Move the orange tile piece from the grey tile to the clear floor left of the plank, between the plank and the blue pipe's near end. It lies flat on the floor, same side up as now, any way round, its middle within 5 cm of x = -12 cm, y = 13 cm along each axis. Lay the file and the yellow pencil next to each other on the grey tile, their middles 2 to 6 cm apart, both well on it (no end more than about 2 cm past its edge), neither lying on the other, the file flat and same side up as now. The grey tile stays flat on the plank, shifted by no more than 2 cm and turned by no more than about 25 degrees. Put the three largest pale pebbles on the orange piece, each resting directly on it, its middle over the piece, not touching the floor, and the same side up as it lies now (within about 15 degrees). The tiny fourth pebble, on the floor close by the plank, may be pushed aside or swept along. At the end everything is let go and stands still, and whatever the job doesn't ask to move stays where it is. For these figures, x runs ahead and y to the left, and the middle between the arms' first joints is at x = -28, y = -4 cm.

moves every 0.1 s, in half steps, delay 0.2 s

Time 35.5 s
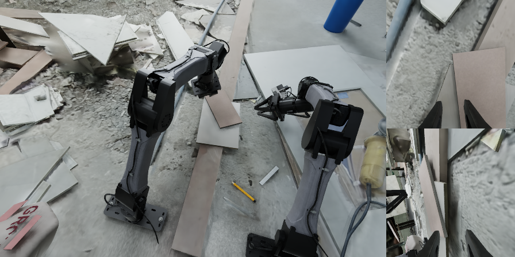C554 R564666393422553532554584492035 L511657406506595532597487521029

R478504510502496522500 L515510525506494500500
R478506512501496520500 L515510523506494500500
R478506510501496520500 L515508523506494500500
R478504510501494520500 L515506523506496500500
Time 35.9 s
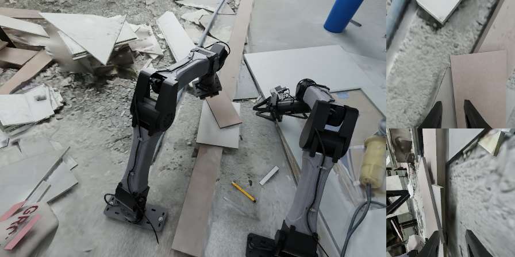C554 R563669395419550531550586492035 L513660407506595532596486523029

R479498508503496518500 L514502521509496502500
R481494505502496516500 L512498520509496502500
R482490501502496516500 L509496518509498502500
R479490500502496516500 L507496517507498502500
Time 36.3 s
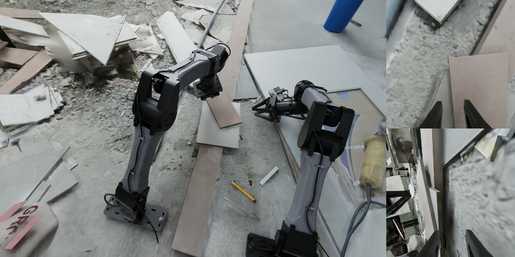C554 R563671397418548531549587492035 L514662408506595532596486524029

R480490501502496516500 L506498515507498502500
R482492501502496514500 L506498515505498503500
R484494500501496512500 L506498513
R489496499501498510500 L505498509
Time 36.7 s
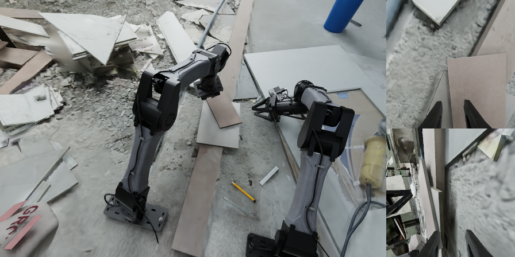C554 R562670397417547531547588493035 L514662409506594533596486524029

R493494498500498506500
R497494497
R499498496
R501502496
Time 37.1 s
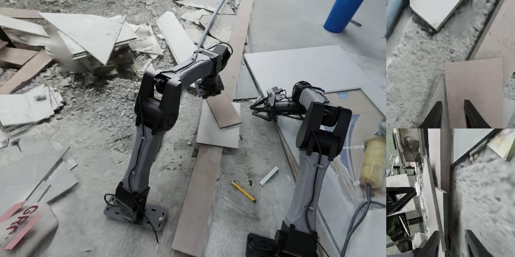C554 R560670398415542531543590495035 L515661410505594535596486524029

R501502496
hold
hold
hold
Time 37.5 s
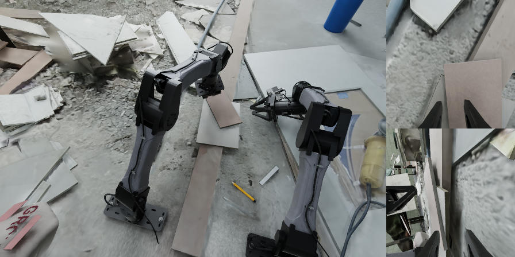C554 R560669397414542530542590495035 L515661410505594535596486524029

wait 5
L501514498
L504526499
L506534498
L506538500
L504540501
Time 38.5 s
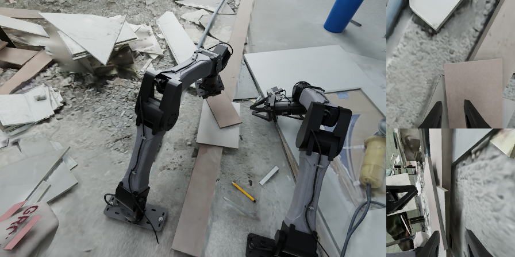C554 R560669397414542530542590494035 L515662410505594535596486524029

L502538499
L500538500
L500536500
L505536503
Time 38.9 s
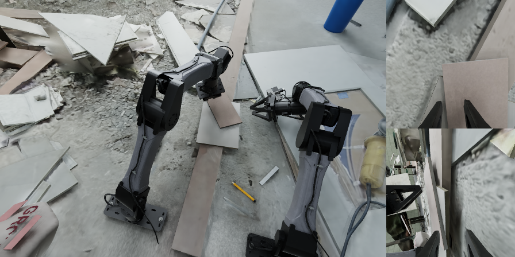C554 R560669397414542530542590494035 L516665410504594534596487524029

L509536504
L516530504
L520524505
L527514507504506499500
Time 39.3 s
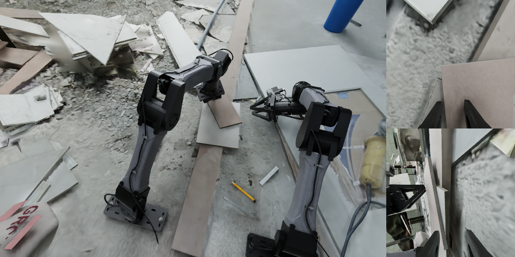C554 R560669397414542530542590494035 L516668410504594534596487524029

L534514509502514499500
L539514508501520498500
L545514506499526498500
L548514501498530499500
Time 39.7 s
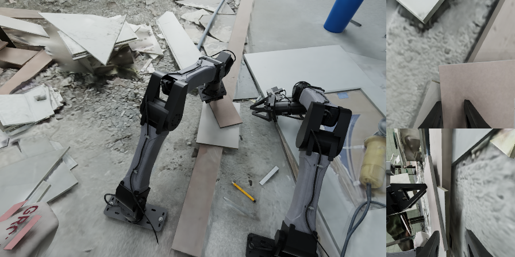C554 R560669397414542530542590494035 L519669411504594535596487523029

L553514498497532497500
L552514492495532497500
L553514488495532497500
L552512486495532497500
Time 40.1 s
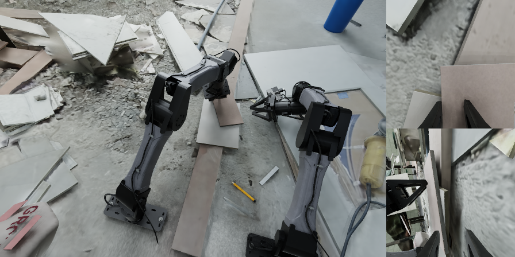C554 R560670397414542530543590494035 L523669414506593537598488514029

L553512483493534496500
L553512481493534496500
L549510480493530496500
L542510478493528496500
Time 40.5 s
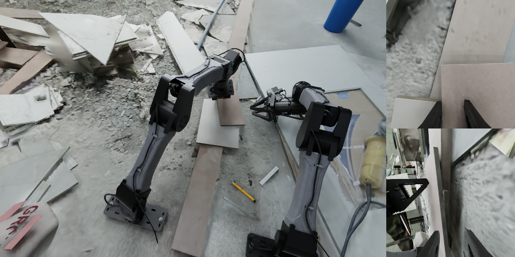C554 R560670397414542530543590494035 L528669415510593536599488503029

L533510478493522496500
L532508481493520496500
L534508480493520496500
L538508481493522496500
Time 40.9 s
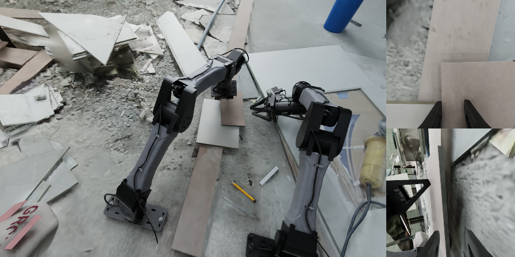C554 R560670397414542530543590494035 L532669414512593535599489495029

L536508480493522496500
L530508481493518496500
L522506482493514496500
L520506482493512496500
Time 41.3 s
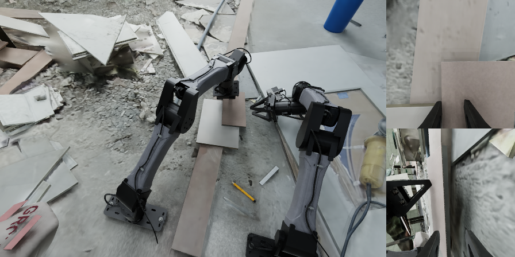C554 R560670397414542530543590494035 L535669414514593534599489489029

L518506483493510496500
L519506485494510493500
L517506485495510495500
L513506488495506495500
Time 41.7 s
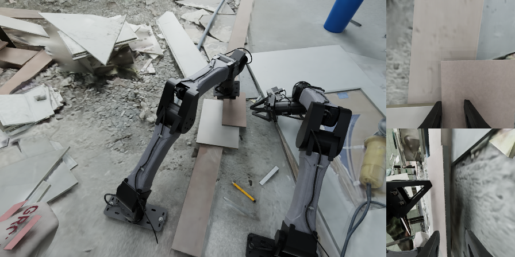C554 R560670397414542530543590494035 L535669414515593533599489487029

L508506492
L503506497
L498506501
L496504501
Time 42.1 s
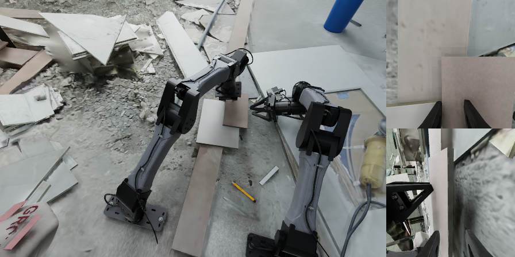C554 R560670397414542530543590494035 L538669412518594530598486484029

L496504501
L496504501
L496504501
L496504501
L496504501
L496504501
L496504501
L496504501
L496504501
L496504501
L496504501
L496504501
L496504501
L498504501
R487502506496500501500 L488494503
R474506511490498503500 L480486503
R464506512490498503500 L480468503
R453510509490498503500 L484450500
R451510501488500503500 L484432500504500499500
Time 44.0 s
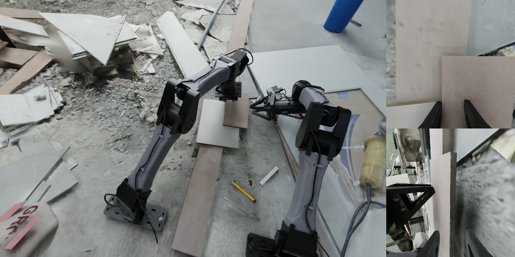C554 R559669398414542530543590495035 L538669412519594530598486484029

R455510502490500503500 L487414506509502495500
R471504502494502500500 L478426512508500498521
R484496502 L467430517506500500521
R492492500498502499466 L443432526508500500512
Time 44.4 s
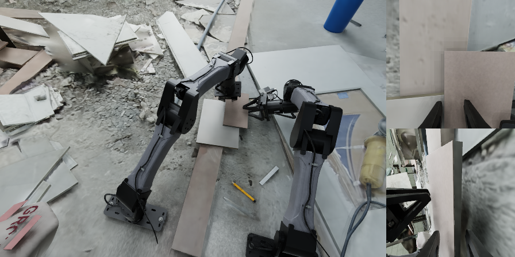C554 R552671399413542526542590491035 L537668410517595527598487484033

R496486499500502500466 L423446530508500500500
R496476499499502498483 L406458528509500502500
R501486498497502488487 L410438535515502496500
R498474499493504483489 L414430542520504497500
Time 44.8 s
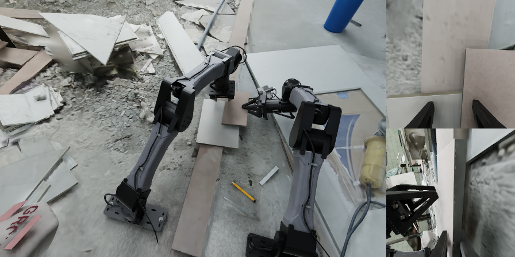C554 R551668400411536527535593493013 L528669411514596524598489486050

R496462501493504481490 L417430546522504496500
R494446502492504479492 L418434548522504496500
R490424501493504483492 L415436544522504496500
R492430500496504485492 L417432546524504496500
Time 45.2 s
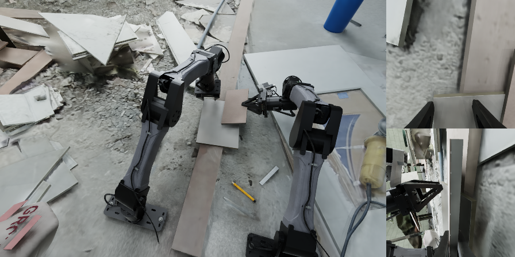C554 R550664400410535527535593494009 L514670414512597523599491488050

R493436498497504490492 L415430546524504497500
R495442495500502494492 L413432547525504499500
R495442495 L413436547523504500500
R495444495 L417430546525504499500
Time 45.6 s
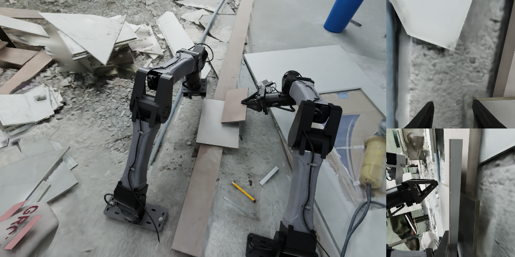C554 R549662401413542526541591490009 L500671418512596524599491489050

R495444495 L420424547527504499500
R495446497 L420422547527506499500
R494450500507500502493 L420422547527506499500
R492460502507498504493 L420422547527506499500
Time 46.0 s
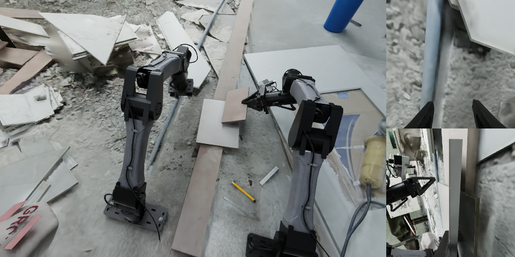C554 R549661400415545526543589487009 L486674421509597524599493490050

R493474504508498506493 L419426545527506499500
R494488502505498505493 L419426545525506499500
R496496501504500505493 L419426545525506501500
R496496501504500505493 L419428545525506501500
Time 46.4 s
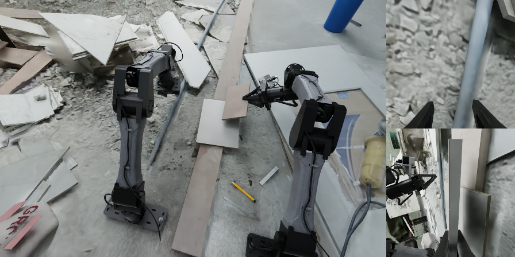C554 R549656400415546527544589489009 L474674424508596526599494491050

R496498499502500506493 L420432549525506501500
L419434551525506501500
L417436554526506503500
L417440558524506504500
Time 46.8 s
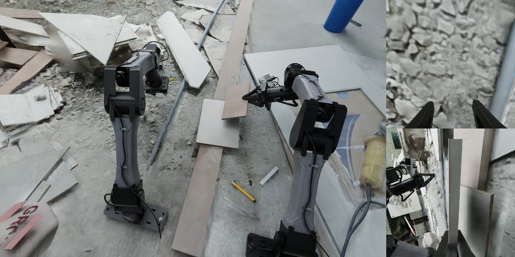C554 R549655400415545527543590489009 L459674427507596528600495492050

L416452556522506504500
L415464553518506503500
L417472544514506505500
L441468535513508503500
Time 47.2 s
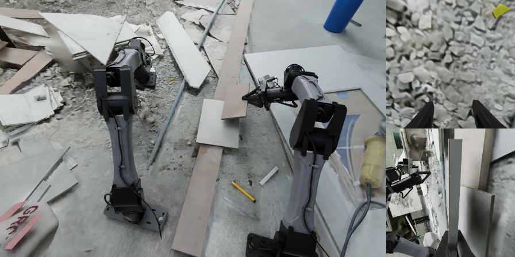C554 R548656400414543527542590489009 L445671432505594533600497492050

L451470526511508503500
L461474523511508503500
L459476526511506503500
L463476525511504503500
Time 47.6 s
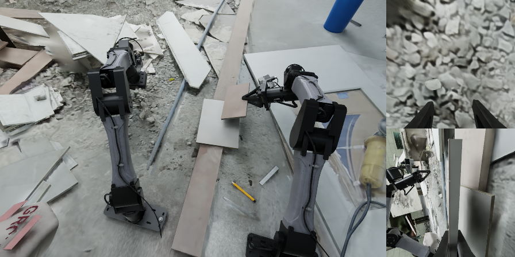C554 R548656400414543527542590489009 L435673435504593535600498492050

L470478525511504503500
L478476525513504501500
L485476527513504503500
L485476529515504502500
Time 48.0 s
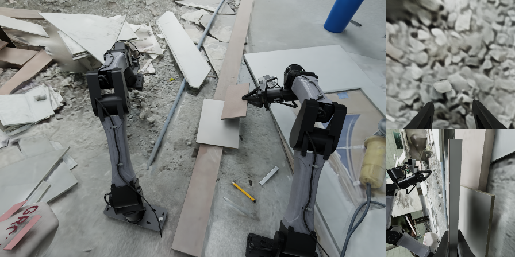C554 R548656400414543527542590489009 L431676435504594534600499492050

L483478530515504502500
L483482528515504502500
L482488526513504501500
L486486523511502501500
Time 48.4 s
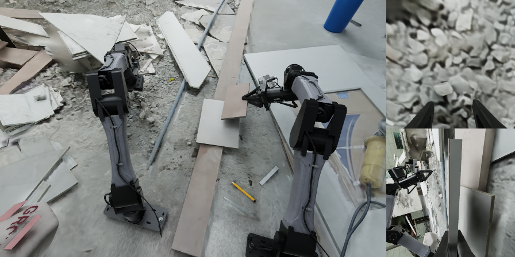C554 R548656400414543527542590489009 L431677436504594534600499491050

L487484520511502501500
L489478520511502501500
L489472520513502503500
L489472520511502501500
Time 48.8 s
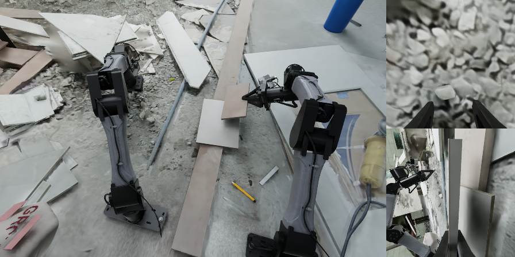C554 R548656400414543527542590489009 L430679437504594535600499491050

L488474518511502501500
L488472518511502501500
L490474517511502501500
L496474516509502502500
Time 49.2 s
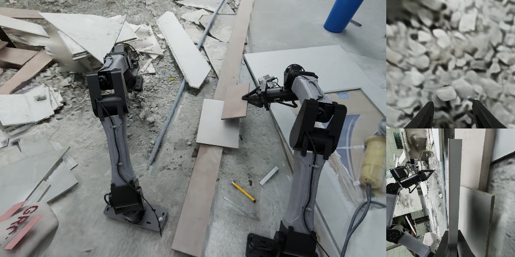C554 R548656400414543527542590489009 L430679437504593535600499491050

L499476513507502502500
L501478510506502500500
L502484506
L503488503
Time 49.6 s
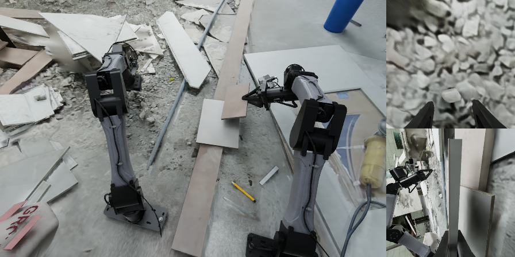C554 R548656400414543527542590489009 L428678438504592538600500490050

L502490501
L501490502
L501490502
L501490502
L500492500
L500492500
L502494499
L500494500
L502494499
L502494499
L500494500
L500494500
R488500487 L500506500
R474500474499500498493 L500518500
R456496460500500494493 L500526500
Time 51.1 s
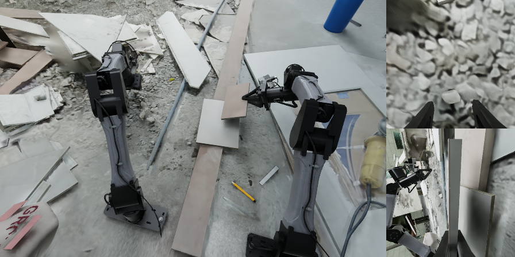C554 R548656400414543527542590489009 L429677439505592539599499490050

R443488460506500490493 L501536496
R439488461509502487493 L502544491
R445494465509504487493 L502548491
R450502470508506485493 L502548491
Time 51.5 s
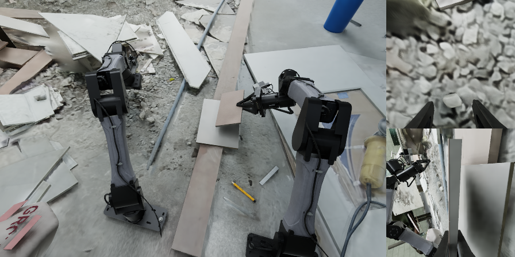C554 R540655390413544523542590485009 L428678440504591541599500490050

R453506473506508486493 L502550491
R453508473506508484493 L503548489494500500500
R451506474506508484493 L503542489494500500500
R451504474508510485493 L501538489494500500500
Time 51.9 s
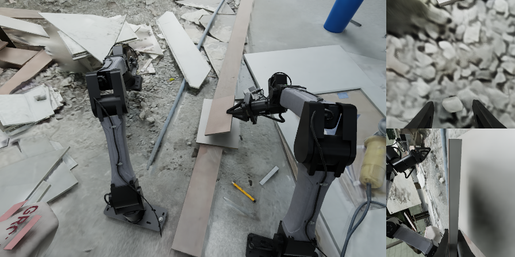C554 R530654379415547522545588484009 L428680440504591542599500489050

R451504474508510485493 L501540487492498500500
R452504476508510485493 L502540485491498498500
R451504480508510485493 L502540485491498498500
R453506480508512485493 L500536485491498498500
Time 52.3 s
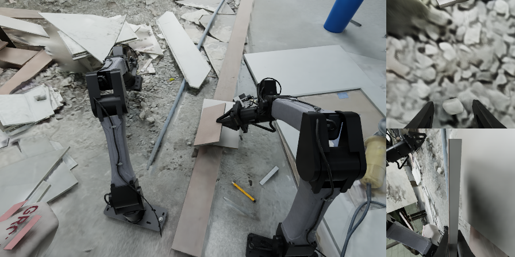C554 R519654368417551521549586483009 L428680441504590543599501489050

R452510478508512485493 L501530489494498500500
R453514480508514485493 L500524494
R452516484511514487493 L498522494
R453518486511514489493 L497516497
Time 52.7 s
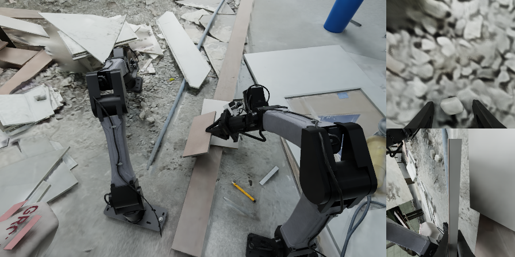C554 R509654357419556519553583482009 L429682440504591541599500489050

R451520489514514492493 L498514499
R452522491515516494493 L499514498
R452522492517516495493 L499514498
R451522495518516497493 L498512499
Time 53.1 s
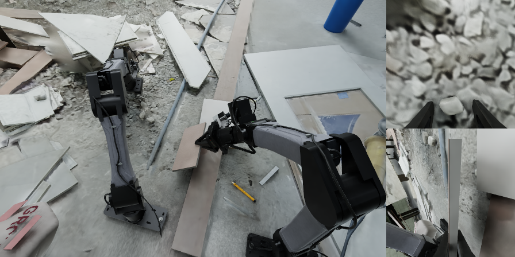C554 R500658347421559517556580481009 L429683439504591541599500490050

R450520499520516499493 L498506501
R447518502521516500493
R447516504521518500493
R463502523523518502493
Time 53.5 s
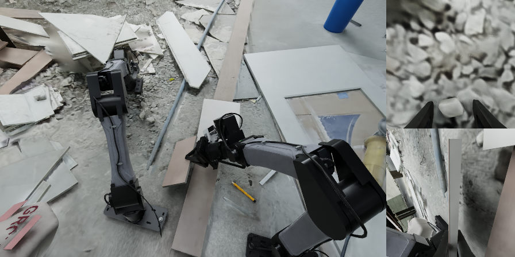C554 R492664336422561515558579480009 L429684439504591540600499490050

R466500528523518502493
R469500531524520504493
R468504526521518502493
R472504526519516503493
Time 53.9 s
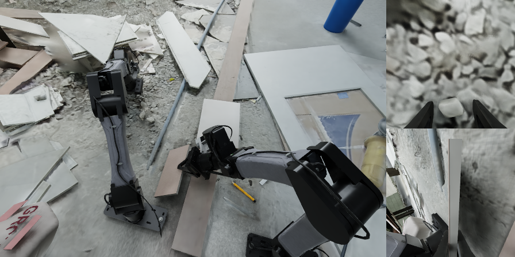C554 R486668330423562515559578480009 L429684439504591540600499490050

R477506537519516503493
R481510543519518501493 L499504498
R481516543517516502493 L499502496
R482522538515516500493 L501502496
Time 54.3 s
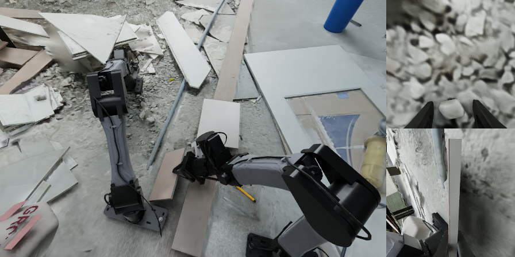C554 R482668327422560518558580482009 L429684440504591540600500490050

R486526539514514498493 L501502498
R490526540514514498493 L501502496
R491526542514514498493 L499504496
R493528541514514498493 L499502496
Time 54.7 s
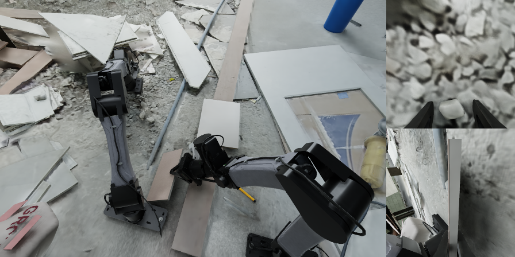C554 R479669326422560519557580482009 L429684440504591540600500490050

R496528538512514499493 L501502496
R498526538512514497493 L501502496
R501524535511514495493 L501502498
R501524535509514495493 L501504496
